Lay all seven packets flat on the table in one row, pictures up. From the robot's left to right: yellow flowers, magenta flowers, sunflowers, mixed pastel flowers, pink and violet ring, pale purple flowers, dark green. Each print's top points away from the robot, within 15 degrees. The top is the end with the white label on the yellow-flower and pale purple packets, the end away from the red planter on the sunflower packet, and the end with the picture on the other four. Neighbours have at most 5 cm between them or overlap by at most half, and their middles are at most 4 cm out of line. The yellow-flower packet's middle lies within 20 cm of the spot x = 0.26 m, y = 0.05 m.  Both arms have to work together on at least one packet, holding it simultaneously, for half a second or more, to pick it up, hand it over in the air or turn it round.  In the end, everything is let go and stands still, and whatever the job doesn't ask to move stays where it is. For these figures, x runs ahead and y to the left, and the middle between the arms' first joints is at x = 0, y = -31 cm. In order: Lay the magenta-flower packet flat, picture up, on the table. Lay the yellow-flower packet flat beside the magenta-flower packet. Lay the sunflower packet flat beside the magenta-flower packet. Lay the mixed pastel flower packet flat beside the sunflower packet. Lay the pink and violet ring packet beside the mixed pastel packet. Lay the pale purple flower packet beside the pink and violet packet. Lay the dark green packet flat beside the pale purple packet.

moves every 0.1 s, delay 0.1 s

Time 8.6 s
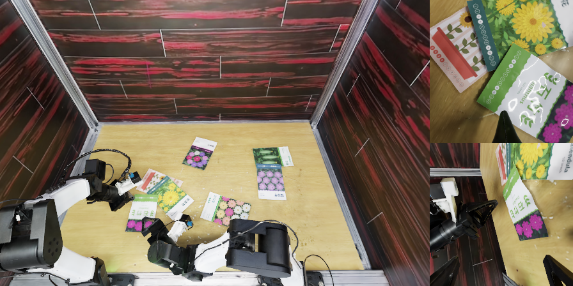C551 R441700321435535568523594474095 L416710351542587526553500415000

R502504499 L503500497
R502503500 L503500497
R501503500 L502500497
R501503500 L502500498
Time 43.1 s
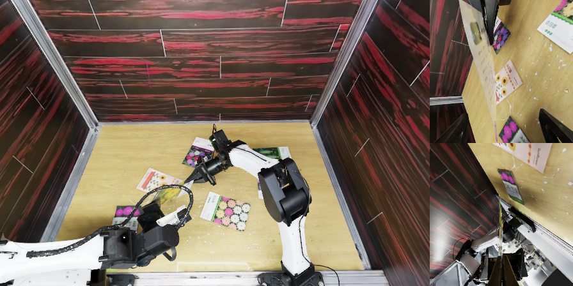C551 R469683353413534465547576456003 L455680328510549587542577452080

R503505502496500501499 L500492501503499497500
R503505502496500501499 L500492500503499497500
R503505502496500501499 L500492500503499497500
R503505503497500502499 L500492501503499497500
R503505503497500502499 L500492501503499497500
R502505503497500502499 L500492500503499497500
R503505502497500501499 L500492501503499497500
R503505502497500501499 L504495510503499497500
R503505502496500501499 L507497517503499497500
R503505502497500502499 L509499517503500497500
R503505503497500502499 L509501516502501498500
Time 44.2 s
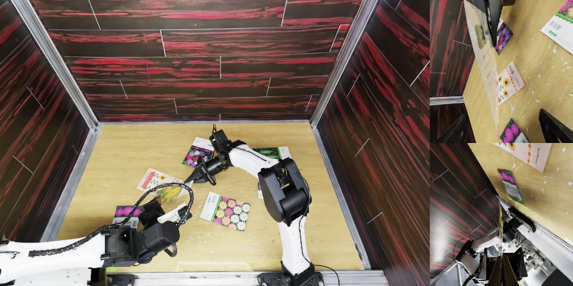C551 R469683352413534465547576456003 L455681332509548587543578453080

R503505503497500502499 L509501513502502497500
R503505502496500501499 L508500514502501497500
R503505502496500501499 L508500512501501496500
R503505502497500502499 L508499510501501496500
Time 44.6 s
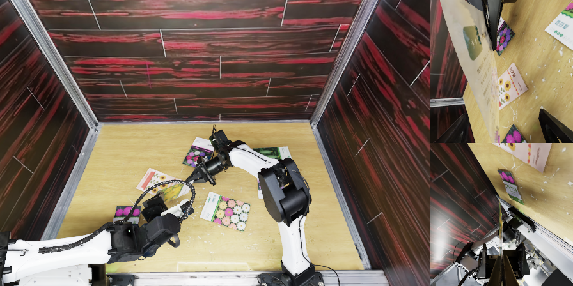C551 R469683352413534465547576456003 L456683336509548587542578453080

R503505503497500502499 L506498507501501496500
R503505503497500502499 L505499506501501497500
R503505502497500501499 L505499507502501497500
R503505502497500501499 L505500509501501497500
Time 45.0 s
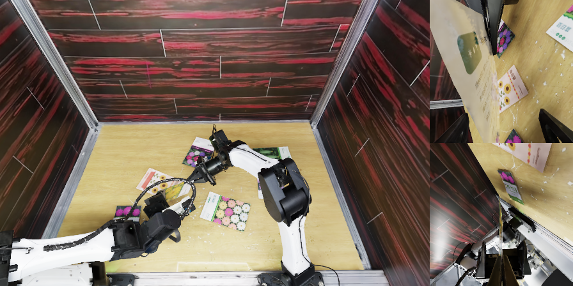C551 R469683352413534465547576456003 L457683338510548587542578453080

R503505502497500501499 L505499507501501497460
R503505502497500502499 L505497504501501497460
R503505503497500502499 L505496502502501497460
R502505502497500501499 L504496501502500497460
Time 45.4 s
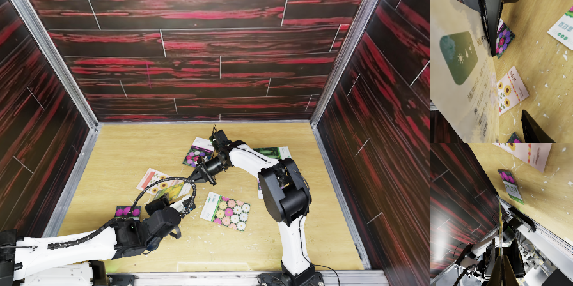C551 R470683353413533465547576455003 L457684339510548587542577453036

R502506501497499501499 L503496501501500497468
R501503502497500501499 L504499499500501498492
R501502501496500501499 L505500498
R501503501496500501499 L505500498
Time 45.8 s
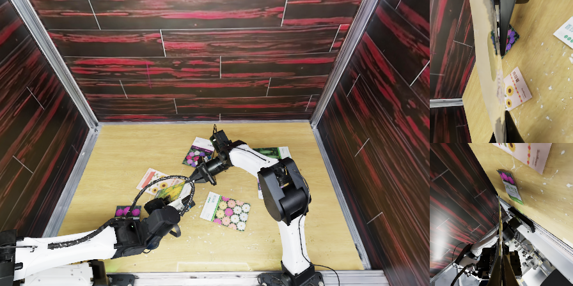C551 R470684353413533465547577456003 L457683340508546588545577455004

R501503501496500501499 L505500498
R501503501496500501499 L505500498
R501502501496500501499 L504500498
R501503501496500501499 L504500498
R501502501496500501499 L504500498
R501502501497500501499 L504499498
R501501501497500500499 L504499498
R501501501497500500499 L504499498
R501501501497500500499 L504499498
R501502501497501500499 L504499498
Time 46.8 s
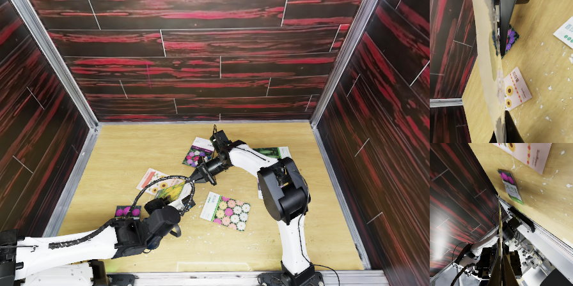C551 R470684353413533464547577456003 L457683340508546588545577455004

R501502501497501500499 L504499498
R501502501497501500499 L504499498
R501502500496500500499 L503499498
R501502500496500500499 L503499498
R501502501497501500499 L503499498
R501502501497501500499 L503499498
R501502501497501500499 L503499498
R501502501496501500499 L503499499
R501503501496501500499 L503500499
R501503501496501500499 L503500499
R501503501496501500499 L503500499
R501503501496501500499 L503500498
R501503501496501500540 L503500499
R501503501497501500540 L503500499
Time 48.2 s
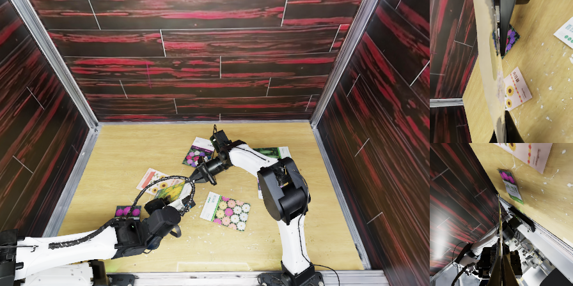C551 R470684353412532464546577455010 L457683340509546588544578455004

R501502501498500500527
L495498504501497497497
L493497505501495497497
L493497505501495497496
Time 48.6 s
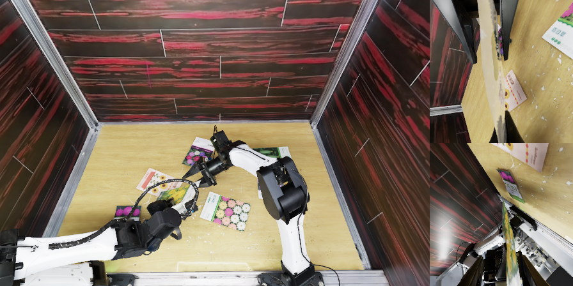C551 R470685353412531464546575452043 L460684338513548587540578451004

L494497504501495497496
L493496504501495497496
R512495505 L493496504501495497496
R524491510 L493496505502495497496
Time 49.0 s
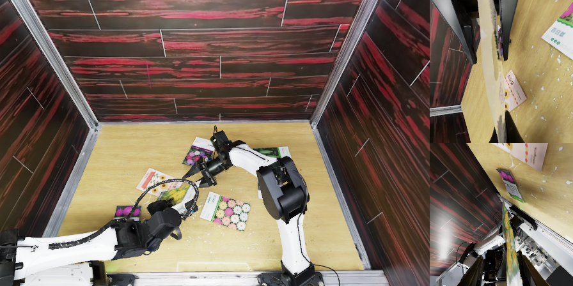C551 R470684353412531463546575453043 L460684338514548587540577451004

R535488513 L493496505502495497496
R541487512 L493497504501495497496
R531490503 L492498504501495498496
R517495494498497500500 L482502502499490499497
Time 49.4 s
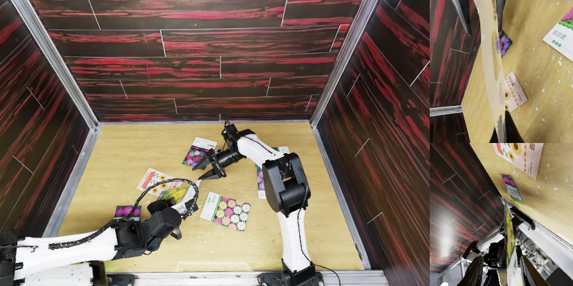C551 R480681361411532467545577454043 L460683339514547587541577452004

R506499487497497499500 L472504501498485501497
R499501487497497499500 L458506500497477502497
R497501490 L449504500497472503497
R497501492 L444501500497468504497
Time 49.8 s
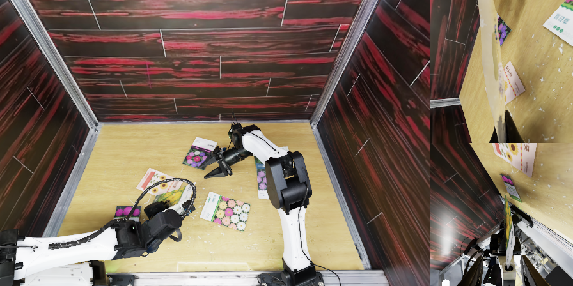C551 R484680361411531466545576454043 L453687337503552585542576451004

R497501492 L440500500497466505497
R497501492 L437500499498465506497
R497501492 L435499497498465507497
R497501492 L436497496499466508497
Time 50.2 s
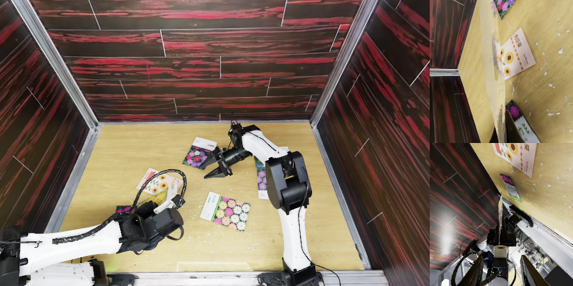C551 R484680361411531466545576454043 L439690336477558578550576458004

R497501492 L437495495499467508496
R497500493 L438494494499468508496
R498501493 L439493493499468509496
R500501495 L440495492499469509496
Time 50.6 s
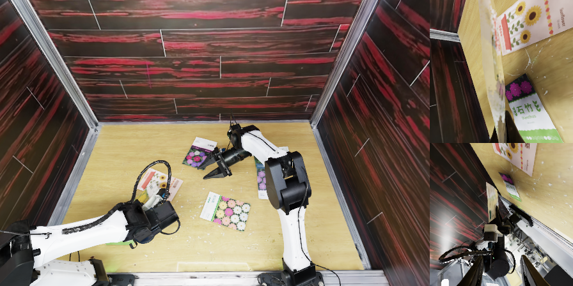C551 R483680360412531465546576454043 L423691335451560564556577470004

R501501496 L442496492498470510496
R501501497 L443498491498470509496
R501501497 L445500491497471509496
R501501497 L447502490497472509496
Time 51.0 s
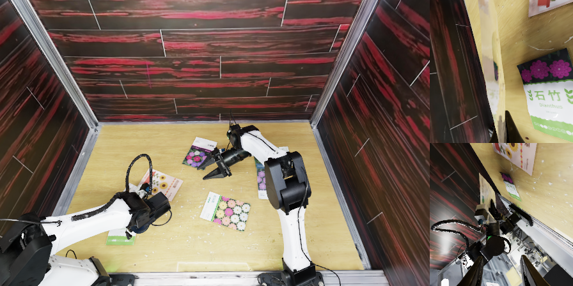C551 R483680360412531465546576454043 L407694333431559543557580482004

R501501497 L449504490496473510496
R501501497 L463500492498481508496
R501501497 L464502492497481508496
R501501497 L461503492498480508496
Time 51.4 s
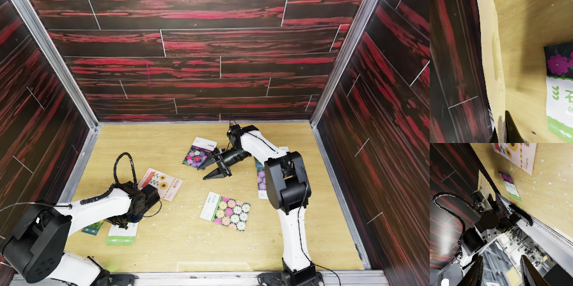C551 R483680359412531464546576454043 L396697331421557524556582490004

R501501497 L464503493498482508496
R500500498 L468504494499484508496
L473503497500487508496
L474503497500488508496
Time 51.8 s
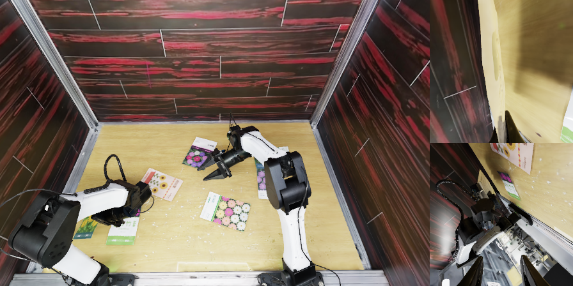C551 R483680359412531464546575453043 L387702329417555506554584494004

L478503498501490508496
L484503500502494507496
L487503501503496507496
L488501500502496507496
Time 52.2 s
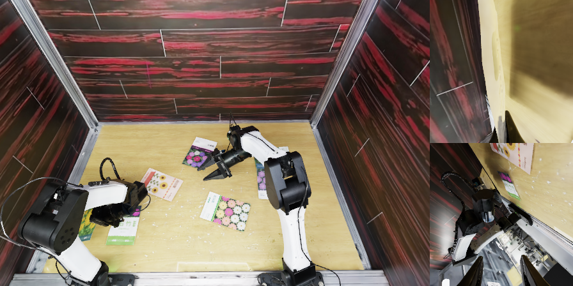C551 R483680359412531464546575453043 L384706329416554499554584497004

L488500498502497507496
L488500496501497507496
L488500495501498507496
L488500494500498508496
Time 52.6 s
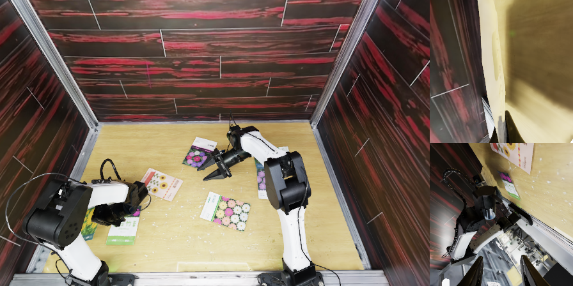C551 R483680359412531464546575453043 L384709330416554500554584499004

L488499494500498508496
L489497495500498508496
L489495495500498507496
L489493494500498507496
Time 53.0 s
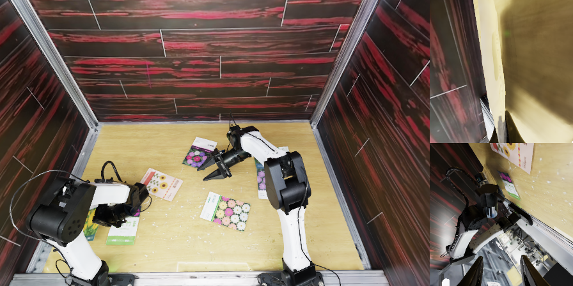C551 R483680359412531464546575453043 L384711330416554500554584499004

L488492494500498507496
L488492493499498507496
L488492493499498507496
L488491493499498508496
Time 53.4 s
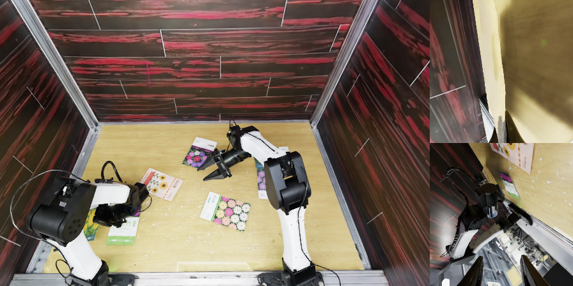C551 R483680359412531464546575453043 L384711330416554500554584499004

L488491493499498508496
L488491493499498507496
L488492493499497507496
L488492493499497507496
L489491493499498507496
L489491493499498507496
L489491493499498507496
R499500499502502500500 L489492493499498507540
R497501499502504500500 L490492493499498507540
R494502499504507499505 L490492493499498507540
R490503503506509498505 L490492493499498507540
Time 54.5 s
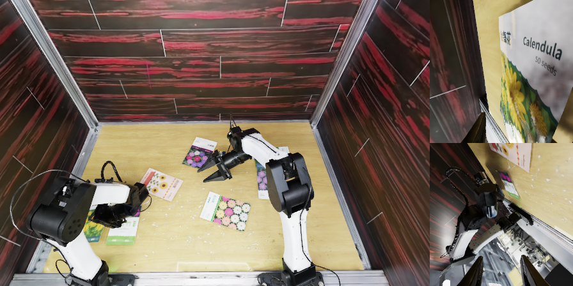C551 R483680356411532466545575451045 L384711330416554500554584499049

R488505506508512498507 L490492493499498507540
R487507510510514497500 L490491493499498507526
R486510513511517496507 L490492493498498507510
R484509516512520495505 L493495493498498505500
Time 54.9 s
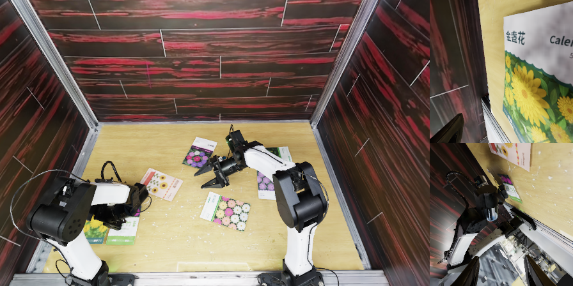C551 R480682352409535476542575449054 L383709330414551500551586500094

R481509518514523495510 L505491494498498504500
R479507519516526495507 L517485495498498503500
R479505521517529496510 L526477497
R479504523518531496507 L531472497
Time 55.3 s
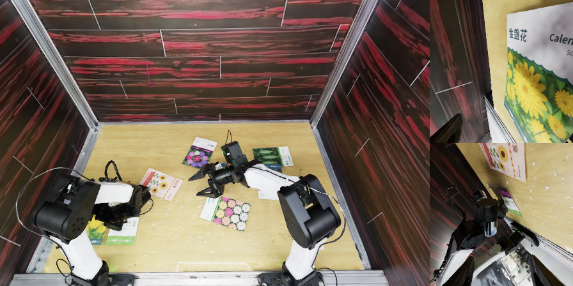C551 R475687349410543494540576449066 L387707330413549501549587500094

R480502525518532497511 L525467494498497500500
R482500525518533497508 L519464492497496499500
R484499525518534497510 L515474505498498492484
R486498525519535497507 L515483518500501485484
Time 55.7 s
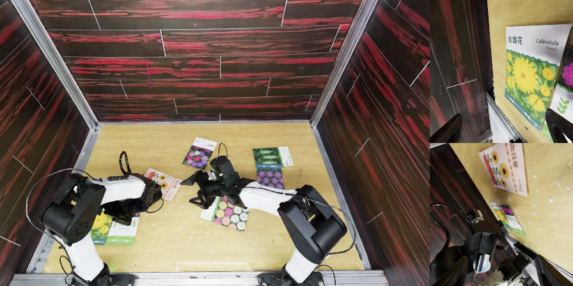C551 R468691347415549519535580450079 L395699332414551502551586501087

R487498525519535498510 L518492529502504480476
R489498524519535498507 L519499536502506477485
R491499524518536498510 L521504540503508475478
R492503523517536497507 L523505544504509474485
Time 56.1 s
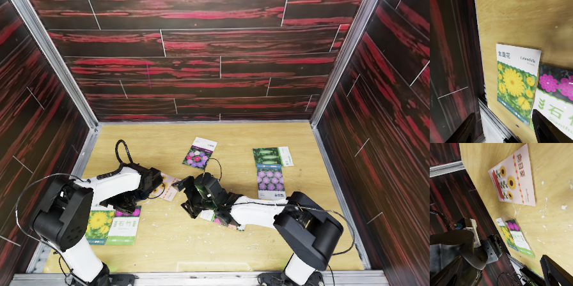C551 R461691346424547544527585456092 L400699342426567506567574500057

R494508522516537497500 L526504546506510473477
R494505522517537497500 L527503549507510472484
R492498522518536499500 L528501550508510472477
R492495521518536499500 L528500551508510471485
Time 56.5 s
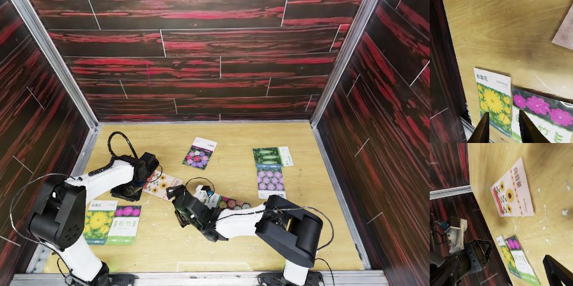C551 R456696345441546566524588460095 L406702353445582513583556497027

R498502520516531500500 L530500552508511471480
R503511518513526500500 L530502552508511472487
R510516517509520500500 L531504551508511472487
R509515516507515501500 L531504552508511472494
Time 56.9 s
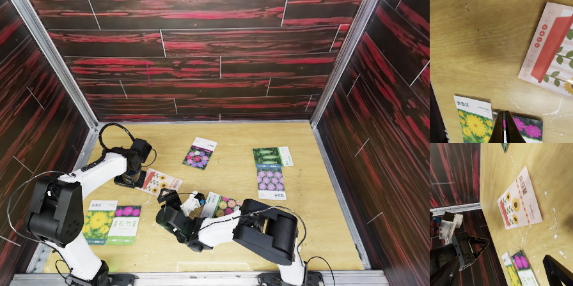C551 R454700346457541580520591464095 L413703366469593521594533493000

R506505514506511503500 L524500540507509479500
R504500512506509503500 L523497539508508480500
R503499510505508502500 L522496536508508481500
R504500509505507501500 L521495538508507481500
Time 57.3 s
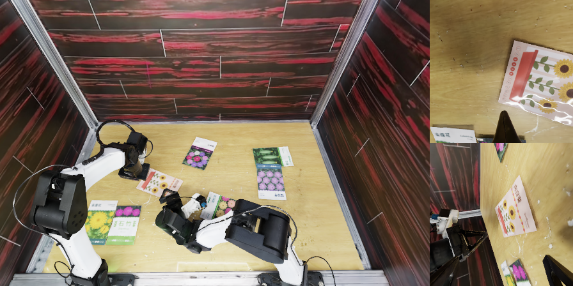C551 R454701347459538583517592466095 L419705375488596525598515488000

R504502509504507501500 L516494531507505485500
R503502509504506501500 L513498525507505488500
R503503508504506501500 L511501521506504491500
R504503508504506500500 L509504520506503492500
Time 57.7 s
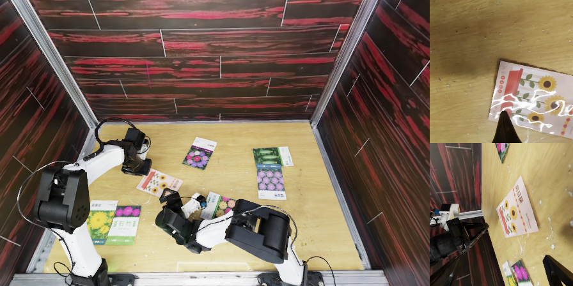C551 R454701347459538583516593466095 L422706380499596528599505485000

R504504508504506500500 L507505518505502493500
R504504508503506500500 L505502516505502495500
R504504508503506500500 L503502513505502496500
R504504508503506499500 L502503511504502496500
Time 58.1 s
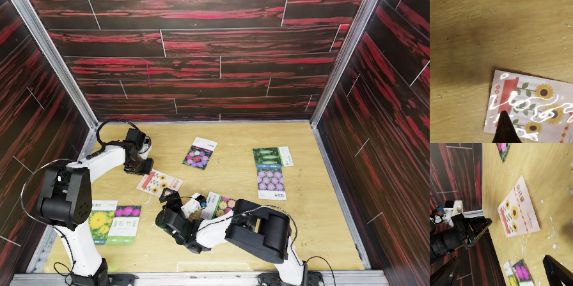C551 R454700347459537583515593466095 L423709382502596529599502485000

R504504508503506499500 L501506510503501497500
R504504508504506499500 L501509508503501497500
R504505508503506499500 L501507506502501497500
R504504508503506499500 L501504506503501497500
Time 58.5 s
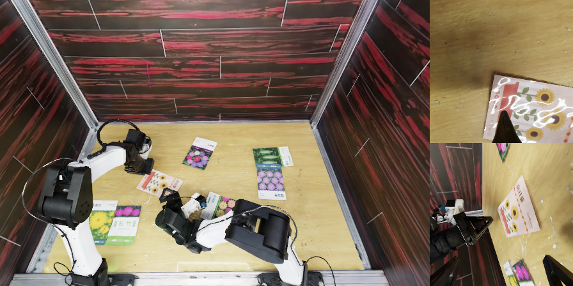C551 R454700347459537583515593466095 L423711382503596530599502484000

R504505508503506499500 L501500508503501497500
R504504508504506499500 L501500507503501498500
R504504508503506499500 L501499507503501498500
R504504508503506499500 L501499507503501498500
